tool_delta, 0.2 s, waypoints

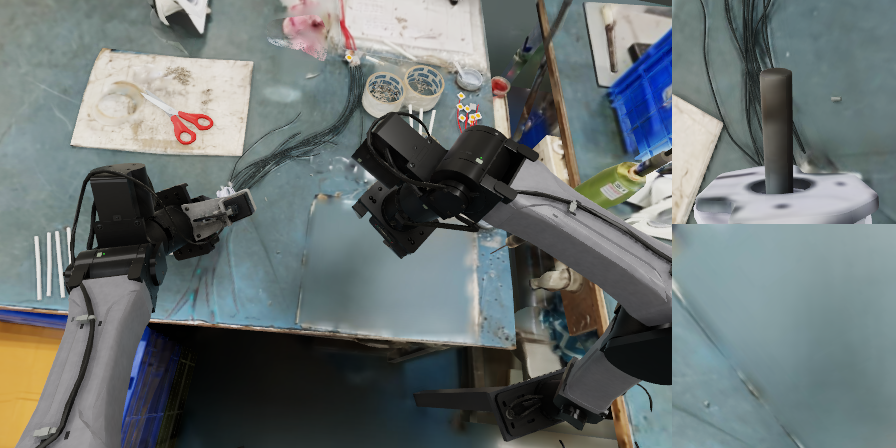R 137 570 245, -15 97 17, 72 23 -65, 54. L -116 608 280, 40 64 66, 40 53 -75, 7. Camera 744, 12 91 39, 99 -13 0

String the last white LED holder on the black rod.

R503500501500500500501 L453496491490474510493
